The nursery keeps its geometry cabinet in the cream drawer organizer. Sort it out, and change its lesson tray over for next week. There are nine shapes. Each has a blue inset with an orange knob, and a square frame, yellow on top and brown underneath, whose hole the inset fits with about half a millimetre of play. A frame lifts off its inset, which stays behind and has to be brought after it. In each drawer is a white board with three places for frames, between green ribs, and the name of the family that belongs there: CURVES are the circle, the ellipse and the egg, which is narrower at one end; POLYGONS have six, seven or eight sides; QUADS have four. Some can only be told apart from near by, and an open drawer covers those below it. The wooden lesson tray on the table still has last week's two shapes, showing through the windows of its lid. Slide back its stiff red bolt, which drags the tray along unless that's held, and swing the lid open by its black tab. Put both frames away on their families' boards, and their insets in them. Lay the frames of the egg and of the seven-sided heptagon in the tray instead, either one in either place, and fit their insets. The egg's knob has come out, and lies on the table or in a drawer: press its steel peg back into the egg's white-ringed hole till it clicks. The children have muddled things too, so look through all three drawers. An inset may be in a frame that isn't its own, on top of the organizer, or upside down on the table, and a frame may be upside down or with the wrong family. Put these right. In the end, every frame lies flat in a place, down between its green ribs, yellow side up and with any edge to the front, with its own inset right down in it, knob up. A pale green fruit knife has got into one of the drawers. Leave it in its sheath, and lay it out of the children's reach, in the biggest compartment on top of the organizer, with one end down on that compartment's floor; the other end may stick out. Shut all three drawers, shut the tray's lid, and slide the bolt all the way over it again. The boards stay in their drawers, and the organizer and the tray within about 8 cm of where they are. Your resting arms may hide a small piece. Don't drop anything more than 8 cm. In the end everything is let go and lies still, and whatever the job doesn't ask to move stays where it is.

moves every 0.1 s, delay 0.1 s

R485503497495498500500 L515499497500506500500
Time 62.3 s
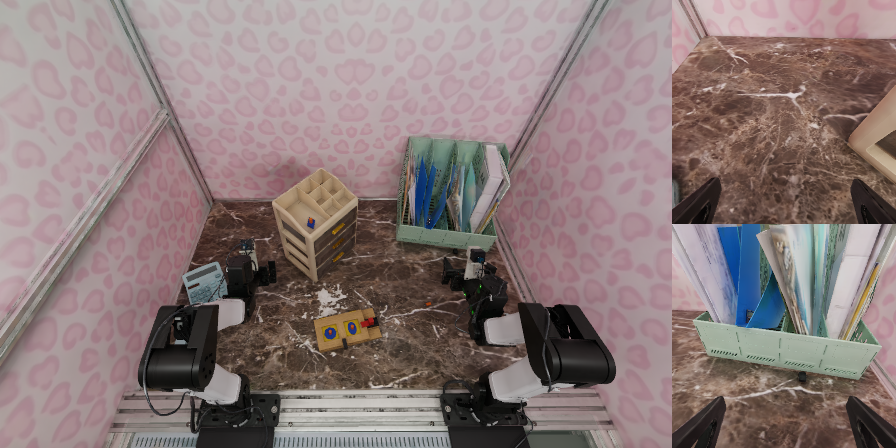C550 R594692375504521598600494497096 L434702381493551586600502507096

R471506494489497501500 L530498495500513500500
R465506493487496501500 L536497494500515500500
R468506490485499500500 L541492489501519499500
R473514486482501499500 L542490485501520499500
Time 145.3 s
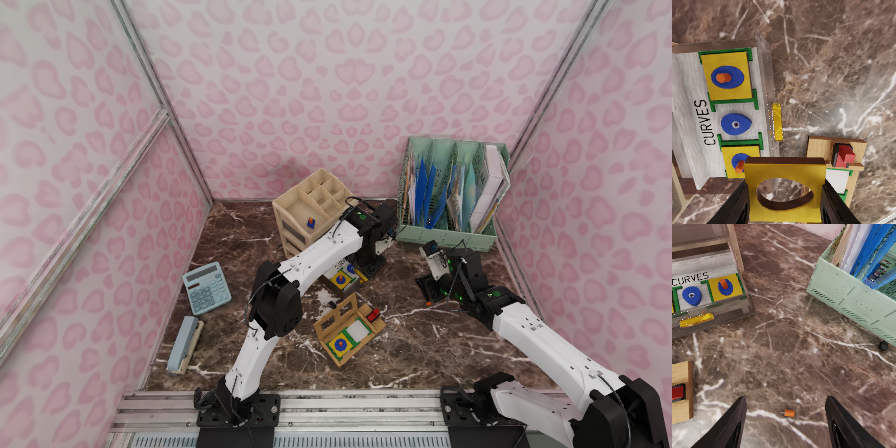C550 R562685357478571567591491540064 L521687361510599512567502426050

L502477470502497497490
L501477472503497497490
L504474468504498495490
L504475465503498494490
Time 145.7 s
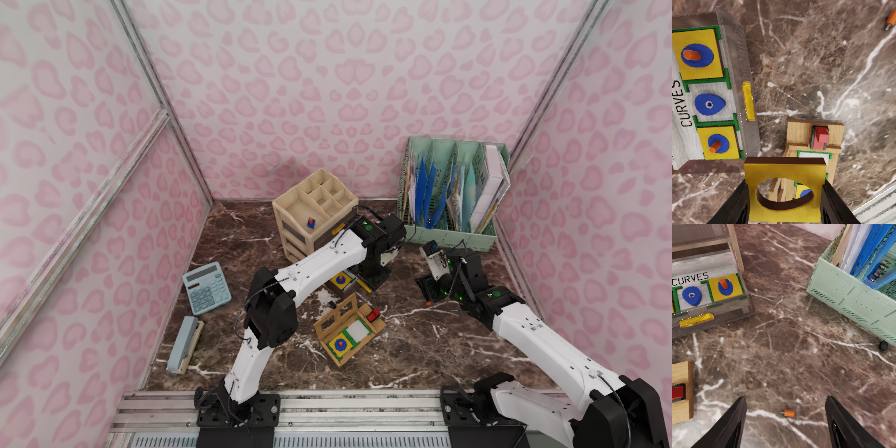C550 R562685357478571567591491540064 L522685351509599510567501426050

L501479472503498494490
L500485471502498494490
L499492469501498493490
L498495468499498493490
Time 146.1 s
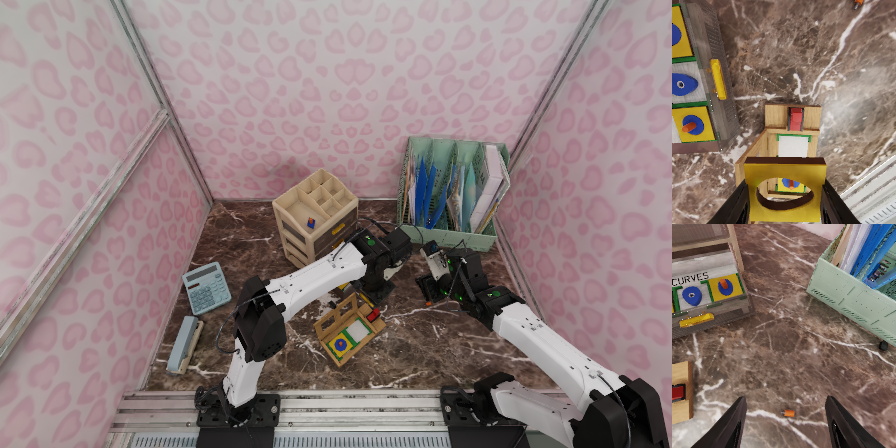C550 R562685357478571567591491540064 L522684340510599509566500424050

L496503473499499493490
L495511481499500493490
L492520484499500494490
L493524493501501495490
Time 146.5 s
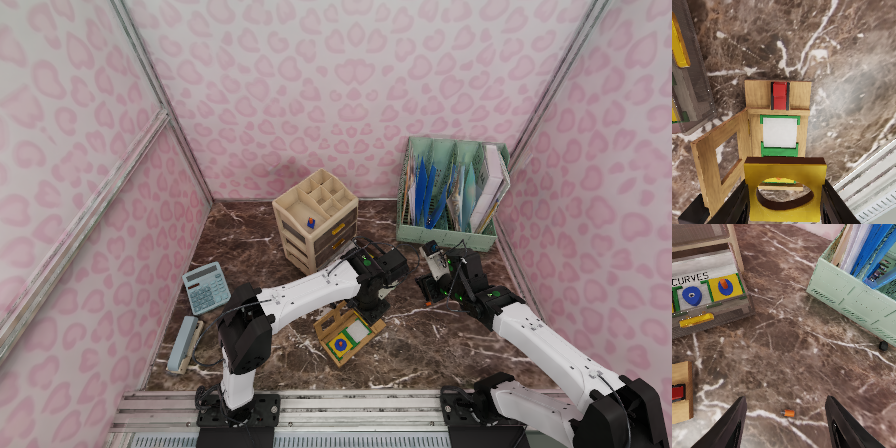C550 R562685357478571567591491540064 L518691331509599506565499424050

L495524501503501495490
L497521507504501495490
L500510509505501495490
L502507510505501495490
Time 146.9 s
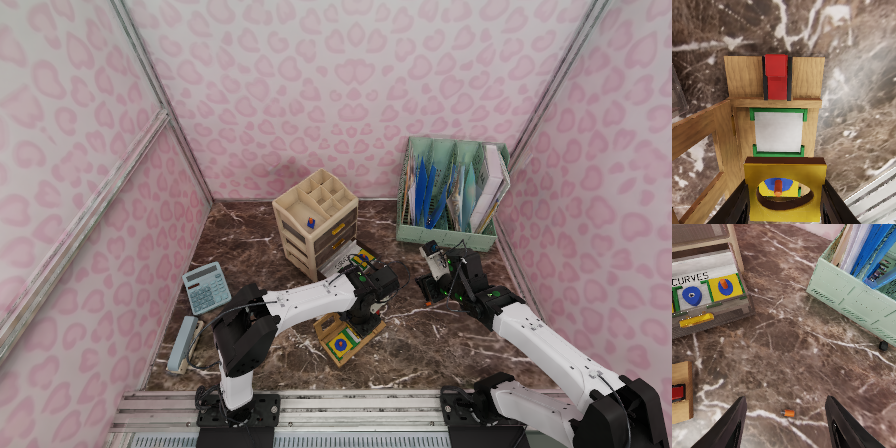C550 R562685357478571567591491540064 L514702327506600503564499423050

L503507510505501495490
L501510509504501496490
L500509508504500497490
L501507509504500497490
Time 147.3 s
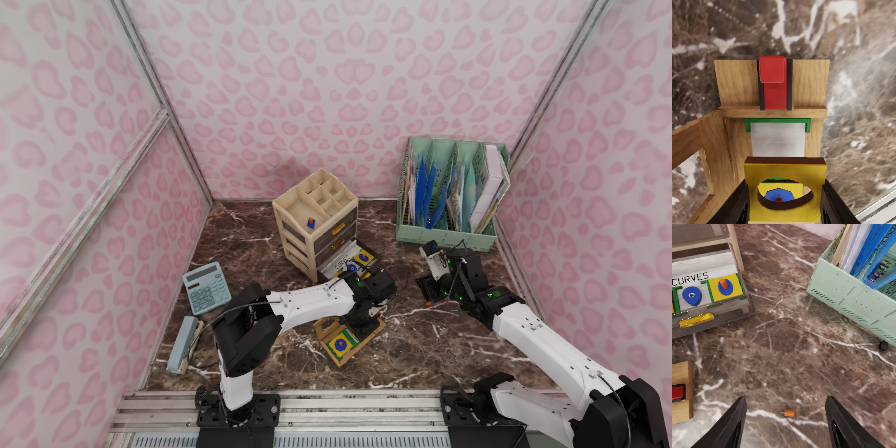C550 R562685357478571567591491540064 L514708328508600505562499422050

L501506508503500497490
L500506507502500498490
L499507507
L499508506
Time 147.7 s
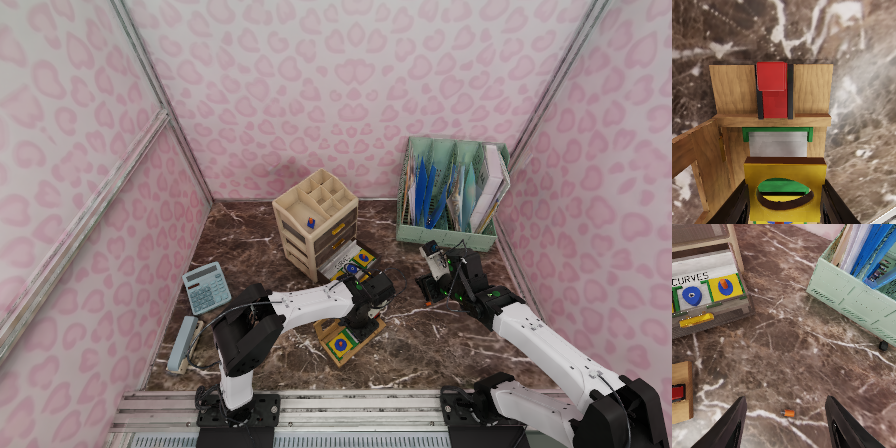C550 R562685357478571567591491540064 L514710328510599506562499421050

L499508505
L499505505
L499502505
L499499505
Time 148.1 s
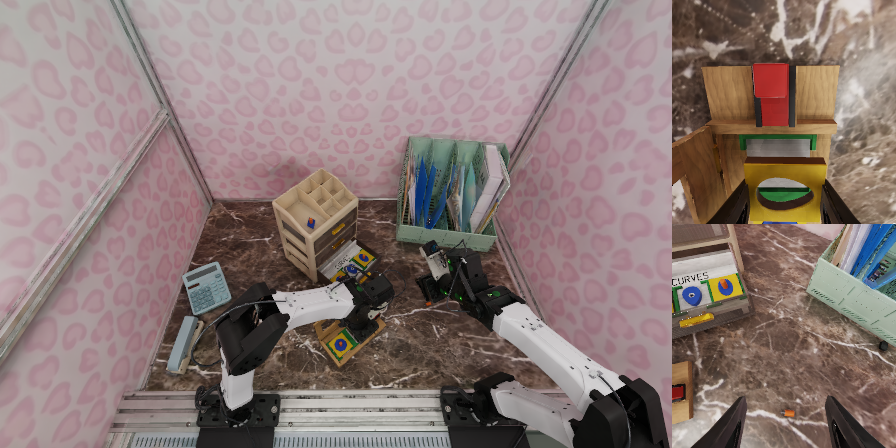C550 R562685357478571567591491540064 L514713329510599506562499421050

L498499505
L498499504
L498499502
L499499501
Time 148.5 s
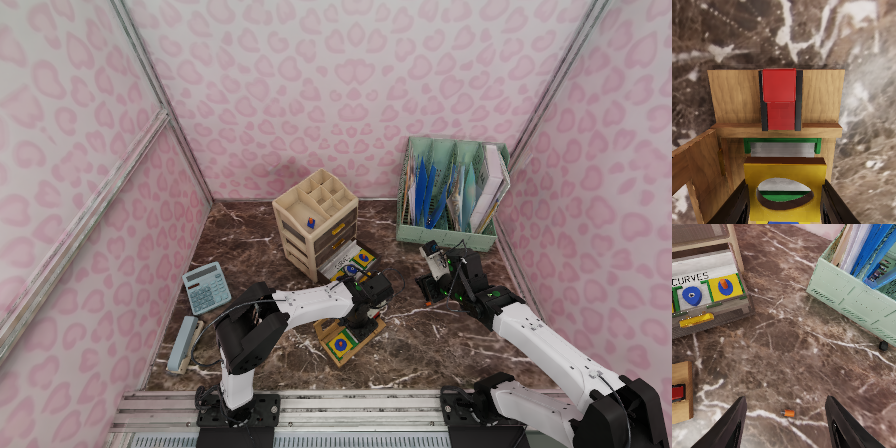C550 R562685357478571567591491540064 L514713330511599507562499422050

L500498501
L500497501
L500497501
L500497501
L500498500
L501497500
L501498500
L501498500
L501498500
L501498500
L501498500
L501498500
L501498500
L501498500
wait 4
L500502500
L500504500
L500506500
L500509500
L499510500
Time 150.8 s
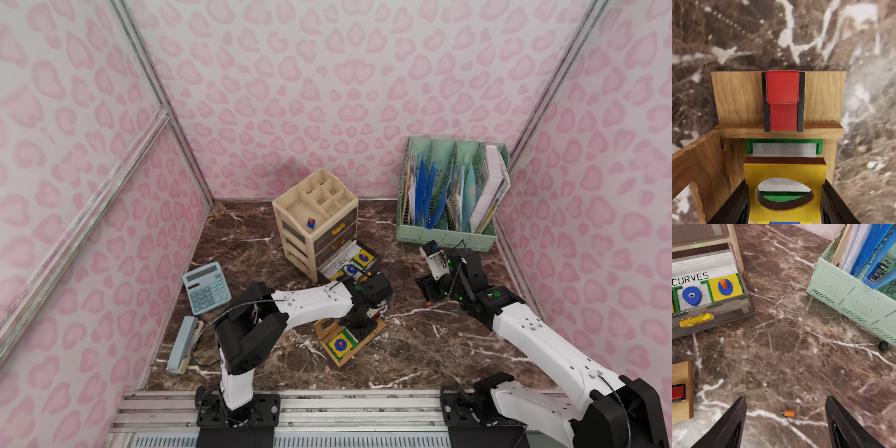C550 R562685357478571567591491540064 L514713330511599508562499422050

L498510499
L498510499
L498510498
L498509499
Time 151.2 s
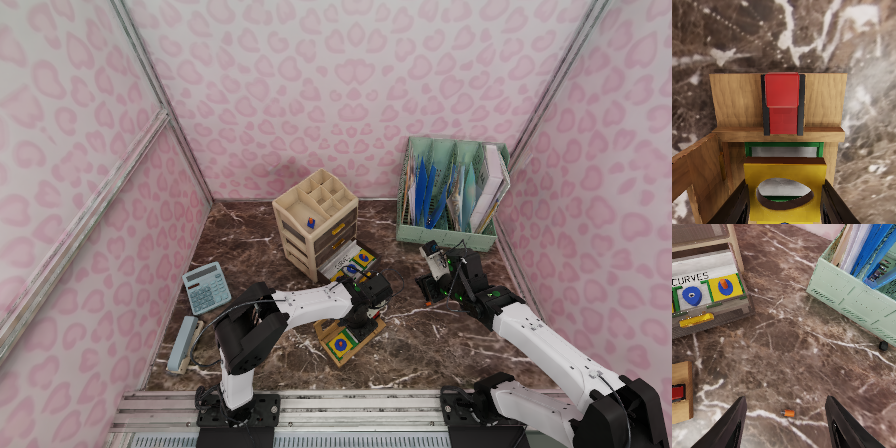C550 R562685357478571567591491540064 L514714330512599508562499422050

L498508499
L497508498
L497508498
L497508498
L498506499
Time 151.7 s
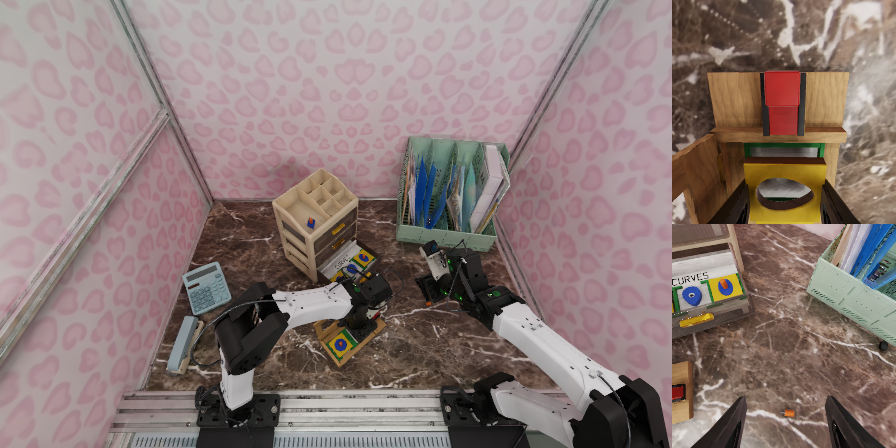C550 R562685357478571567591491540064 L514714330512599508562499422050

L499505500
L499505500
L499504500
L499502500
